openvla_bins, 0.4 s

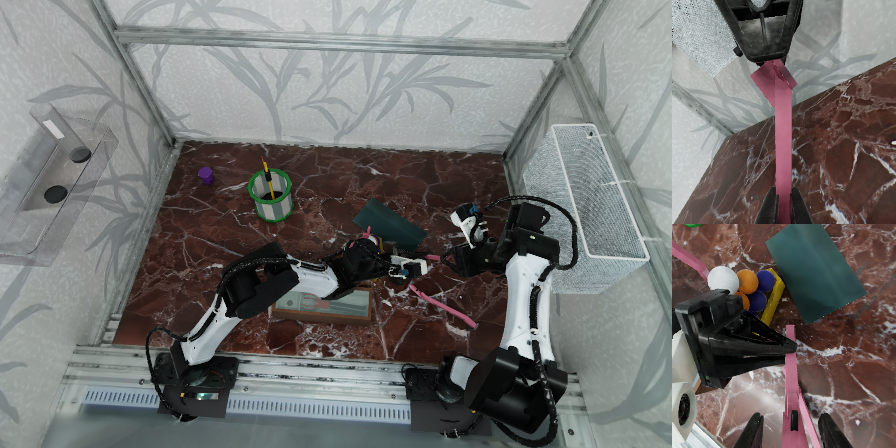R 267 77 863, -45 8 89, 87 -20 45, 32. L 220 83 941, 96 -17 21, 15 98 11, 8. Camera 972, 0 -51 -86

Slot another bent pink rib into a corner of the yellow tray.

124 129 136 128 128 128 89 128 128 128 128 128 128 0
